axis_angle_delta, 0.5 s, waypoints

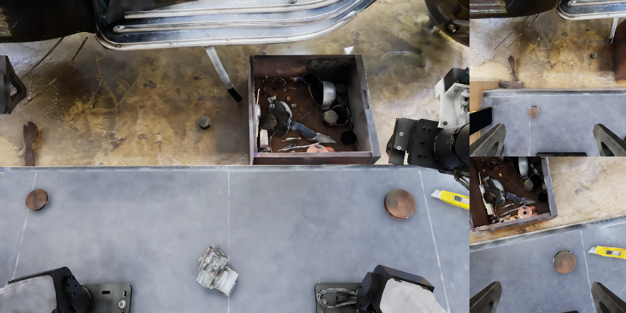R 227 -321 355, 33 -4 -94, -19 -98 -3, 92. L 268 316 474, 45 0 -90, 0 -100 0, 92. Camera 8 -16 884, 37 -1 -93, 0 -100 1

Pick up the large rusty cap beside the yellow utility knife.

right position: -4.9 -2.7 -12.3; rotation: 0.00 0.24 -0.97 18.8
